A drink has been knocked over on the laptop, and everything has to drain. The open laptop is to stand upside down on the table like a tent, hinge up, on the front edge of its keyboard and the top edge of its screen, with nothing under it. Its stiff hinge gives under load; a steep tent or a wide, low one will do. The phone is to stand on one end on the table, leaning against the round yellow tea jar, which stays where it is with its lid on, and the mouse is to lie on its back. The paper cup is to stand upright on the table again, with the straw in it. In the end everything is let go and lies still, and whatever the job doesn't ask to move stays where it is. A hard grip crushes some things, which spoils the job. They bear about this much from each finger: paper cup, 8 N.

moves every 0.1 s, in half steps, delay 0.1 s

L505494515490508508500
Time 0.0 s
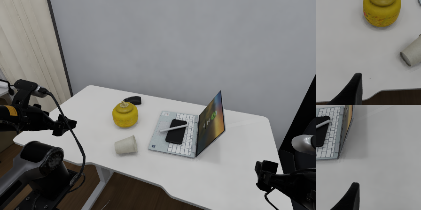C537 R567588301515560579596509475100 L425591345525564573594502466100

L510490528478514516500
L522486552467524526500
L533484569465530533500
L549494580464534538500
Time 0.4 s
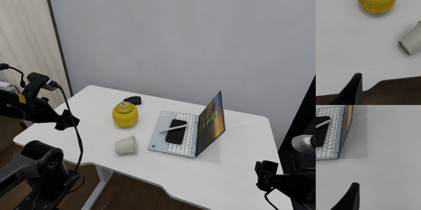C537 R567588301515560579596509475100 L427591349524577559591505458100

L559506583468536541500
L571524581470538542500
L579536580470538542500
L586554572472538542500
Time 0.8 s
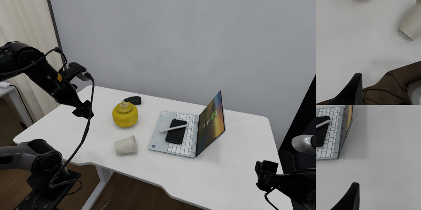C537 R567588301515560579596509475100 L436593361513592536577513438100

L592564563476540540500
L591576549480540539500
L590584540482540538500
L584592528483540538500
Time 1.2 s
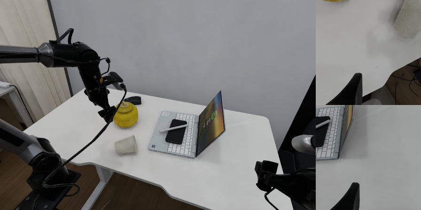C537 R567588301515560579596509475100 L450605371495598518558518421100

L581598520483538536500
L575604510485538535500
L570608501486538532500
L557602495487534530500
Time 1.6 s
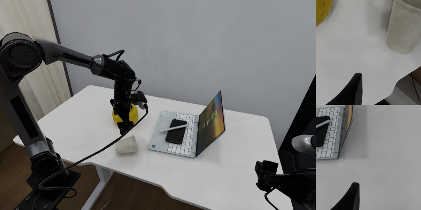C537 R567588301515560579596509475100 L462622373477597510536518409100

L548594492490532527500
L532558493495520517500
L516528499499512509500
L509506501
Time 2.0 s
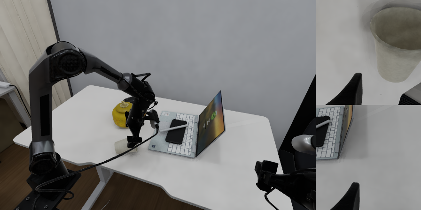C537 R567588301515560579596509475100 L468636372466594508520516403100

L507500502
L504500501
L504500501
hold
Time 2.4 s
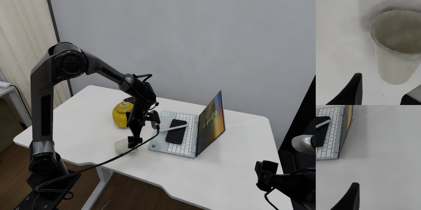C537 R567588301515560579596509475100 L469636372466593509519516403100

hold
hold
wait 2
L492514503493500505500
L485530505488500508500
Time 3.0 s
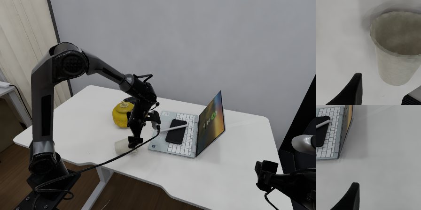C537 R567588301515560579596509475100 L470636372465593509518517403100

L477538508482500515495
L476538504477498519495
L472542504475496519495
L468548500473496520495
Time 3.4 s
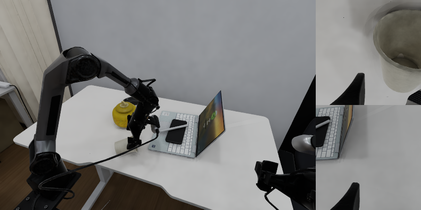C537 R567588301515560579596509475100 L467642374458591503515510402095

L465554497481494513495
L463558496488496508495
L475538494494496502495
L481528494496496501495
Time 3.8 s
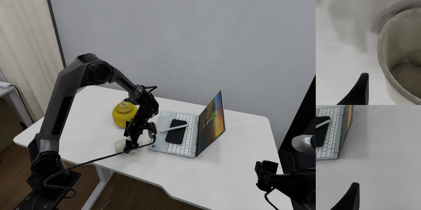C537 R567588301515560579596509475100 L462651375452587494515501401088

L483520495498496501495
L481520494498496501495
L481520494498496501495
L483514495
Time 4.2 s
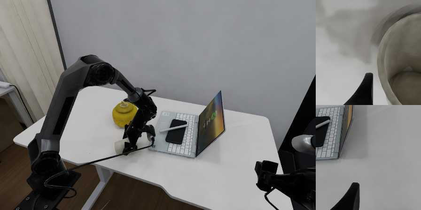C537 R567588301515560579596509475100 L461654374452587493516500401080

L486508496
L488504496501498502495
L488504496501498502495
L490502497501498502495
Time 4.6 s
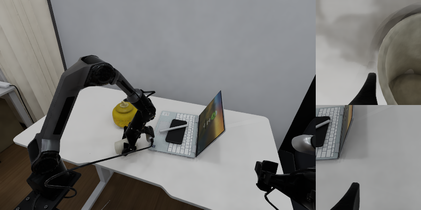C537 R567588301515560579596509475100 L460655374452587493516500401075

L496500499500498500495
L498500501500498500495
L500500500500500500495
L502500499500500500495
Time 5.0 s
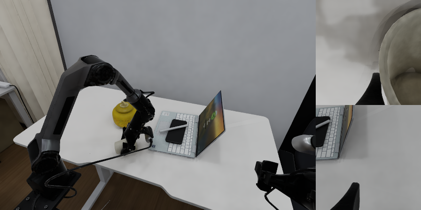C537 R567588301515560579596509475100 L459655374452587492517501401068

L502500499500500500495
L502500499500500500495
L502500499500500500495
hold
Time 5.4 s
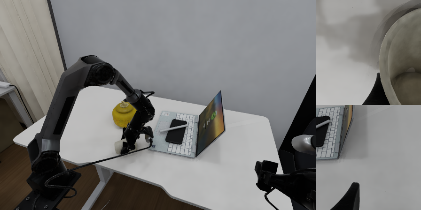C537 R567588301515560579596509475100 L459655374452587492517501401061

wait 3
L502494499
L502490499
L502476499
L504464499
L506454500
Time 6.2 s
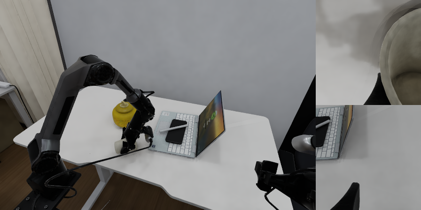C537 R567588301515560579596509475100 L459654374451587492517501401060

L506450500
L508462499
L506476500
L506488498
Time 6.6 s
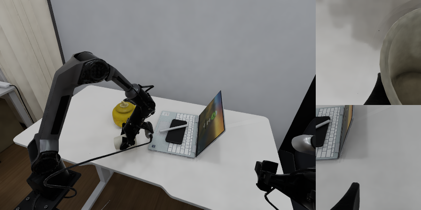C537 R567588301515560579596509475100 L459648374451587493517502401060

L506492498
L506492500
L506492500
L506492498
L504494499
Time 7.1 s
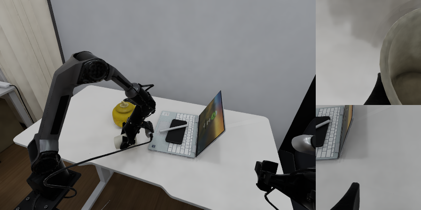C537 R567588301515560579596509475100 L460648374451587493517501401060

hold
hold
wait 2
L496474508506492494500
L495446515515486488500
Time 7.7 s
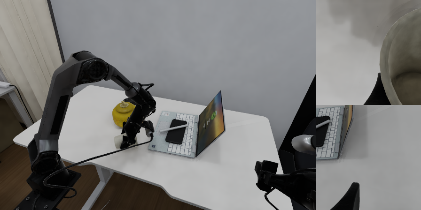C537 R567588301515560579596509475100 L460647374452587493517501401060

L478426541524474479500
L458420561531464474500
L442430584535460473500
L439440600539458472500
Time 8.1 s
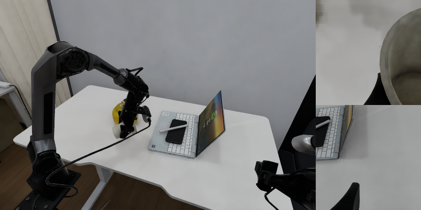C537 R567588301515560579596509475100 L458634381464593499531511406060

L437454611541460471500
L436462613541462471500
L433472617541462471500
L433478619542464468500
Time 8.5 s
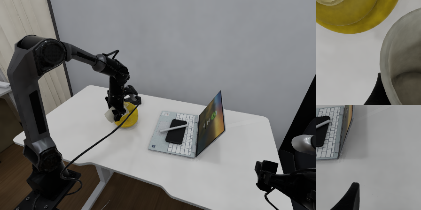C537 R567588301515560579596509475100 L448626397478597512555522419060

L432482621542464468500
L435484622542464468500
L435488624542462468500
L439490627542462468500
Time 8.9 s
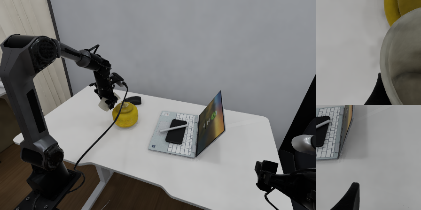C537 R567588301515560579596509475100 L437623416490595530574527438060

L439500627543460466500
L437506628543460466500
L436514626543460466500
L436516626545460465500
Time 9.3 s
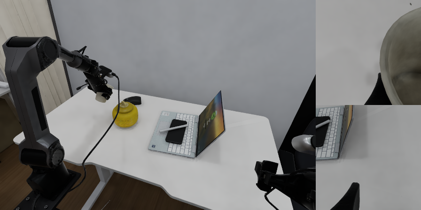C537 R567588301515560579596509475100 L427624435497588548589524461059

L440526618545460465500
L441532612543460466500
L451536591538466470500
L459538576535470473500
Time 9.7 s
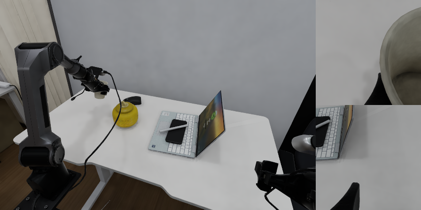C537 R567588301515560579596509475100 L418631452499576565598514486059

L469550557532472476500
L473560545531472479500
L481542530523482488500
L484520516515490495500
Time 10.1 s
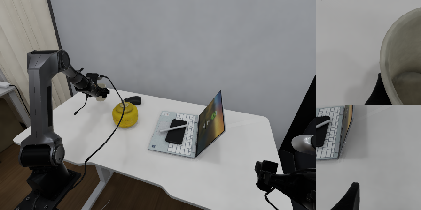C537 R567588301515560579596509475100 L414640460497566575600502502059

L487502507508496497500
L489498504506496498500
L490500501
L490500501
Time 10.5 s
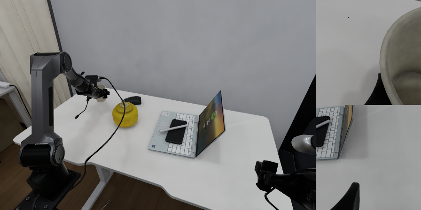C537 R567588301515560579596509475100 L413641462497564577600500504059

L492502501
L496504499
L499504498
hold
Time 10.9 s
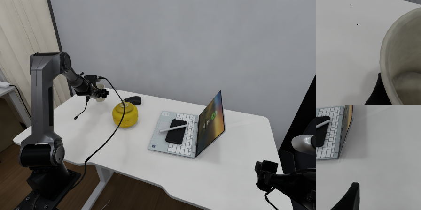C537 R567588301515560579596509475100 L412641462496562578600500505059

hold
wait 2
L501528502
L501556502
L501566502
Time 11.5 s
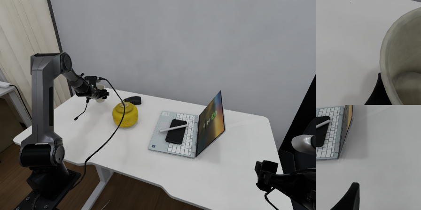C537 R567588301515560579596509475100 L412644462496562578600500506059

L499560503
L500538506
L499524509
L498506511
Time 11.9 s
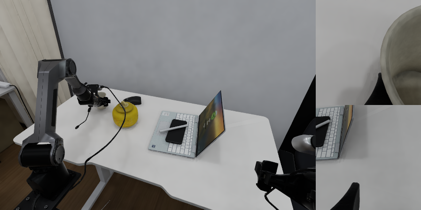C537 R567588301515560579596509475100 L413655460496564577600499506059

L500498511
L500492511503502501540
L498490511503502501540
L499490509503500501526
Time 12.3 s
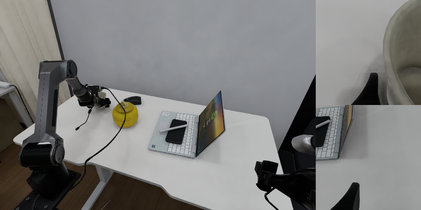C537 R567588301515560579596509475100 L413656461496563577600499506083

L499492509503500501506
L498494507
L499496504
hold
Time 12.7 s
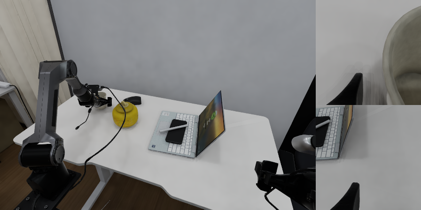C537 R567588301515560579596509475100 L413655462496562578600500506099

hold
hold
hold
hold
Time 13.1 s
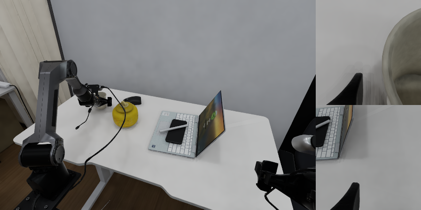C537 R567588301515560579596509475100 L413655462496562578600500505099

L500484483
L501464468
L501438455
L503416453
L511398460498502501500
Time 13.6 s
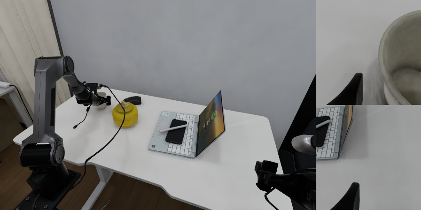C537 R567588301515560579596509475100 L413649457496562578600500505099

L523388462496506501500
L560402471488516502496
L593420476484526503500
L619446476479534505495
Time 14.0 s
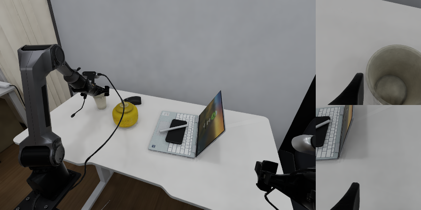C537 R567588301515560579596509475100 L417631453499564577600501501096

L627456477477538508500
L631464474478540510500
L633468468479542512500
L632472460478542510500
